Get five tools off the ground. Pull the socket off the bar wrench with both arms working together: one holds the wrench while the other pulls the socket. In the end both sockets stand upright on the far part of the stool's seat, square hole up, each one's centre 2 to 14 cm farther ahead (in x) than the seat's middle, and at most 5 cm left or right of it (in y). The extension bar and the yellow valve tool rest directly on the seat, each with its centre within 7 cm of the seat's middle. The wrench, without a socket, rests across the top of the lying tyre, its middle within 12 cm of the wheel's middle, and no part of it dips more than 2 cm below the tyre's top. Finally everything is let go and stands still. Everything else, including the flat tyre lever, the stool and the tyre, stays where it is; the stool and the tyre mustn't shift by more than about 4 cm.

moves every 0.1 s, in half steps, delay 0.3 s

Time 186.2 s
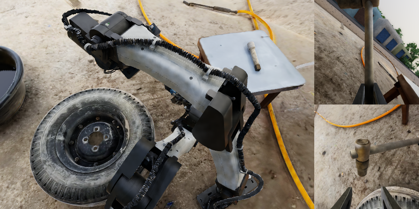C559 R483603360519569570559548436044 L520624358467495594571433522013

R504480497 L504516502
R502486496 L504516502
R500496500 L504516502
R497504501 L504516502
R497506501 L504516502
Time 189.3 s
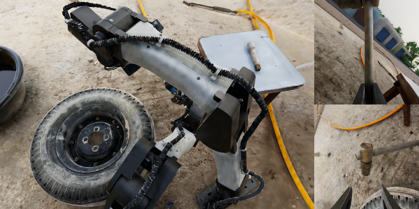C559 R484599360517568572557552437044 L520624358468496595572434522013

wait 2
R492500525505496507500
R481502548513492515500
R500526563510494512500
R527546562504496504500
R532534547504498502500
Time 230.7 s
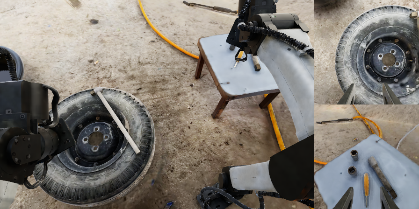C559 R570592369544560567583502444040 L438610293472589537584504555041

hold
hold
hold
hold
hold
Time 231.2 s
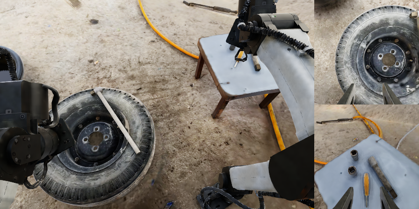C559 R570592369544560567583502444040 L438610293472589537584504555041

hold
hold
hold
hold
hold
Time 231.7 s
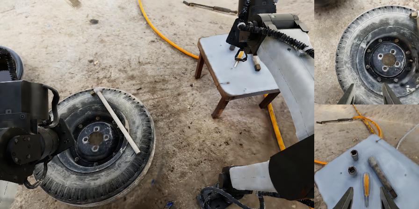C559 R570592369544560567583502444040 L438610293472589537584504555041

done
